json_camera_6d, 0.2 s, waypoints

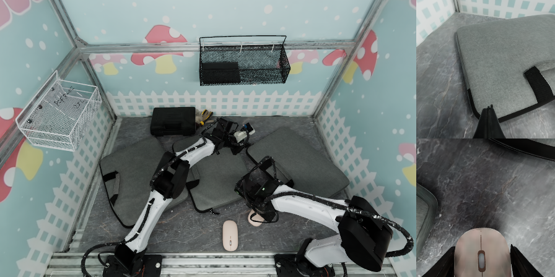R 216 277 851, 21 39 90, 76 52 -40, 57. L 187 30 1013, 83 14 53, 27 74 -62, 0. Camera 886, 0 -63 -78
{"right": {"position": [0.216, 0.277, 0.851], "rotation": [0.619, -0.763, 0.184, 0.756, 0.516, -0.403], "gripper": 0.057}, "left": {"position": [0.187, 0.030, 1.013], "rotation": [0.484, -0.657, -0.578, 0.267, 0.740, -0.618], "gripper": 0.000}}

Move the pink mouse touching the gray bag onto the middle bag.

{"right": {"position": [0.215, 0.290, 0.866], "rotation": [0.601, -0.776, 0.193, 0.772, 0.501, -0.391], "gripper": 0.052}, "left": {"position": [0.187, 0.030, 1.013], "rotation": [0.484, -0.658, -0.577, 0.267, 0.739, -0.618], "gripper": 0.000}}
